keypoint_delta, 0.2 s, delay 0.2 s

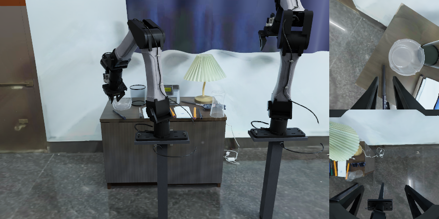R 482 199 1321, -2 88 47, 100 1 2, 92. L -250 451 1342, -18 89 43, 85 -8 51, 32. Camera 691, 0 35 94, 100 1 0

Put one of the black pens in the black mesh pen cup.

R500500500 L503514496510509488503509481
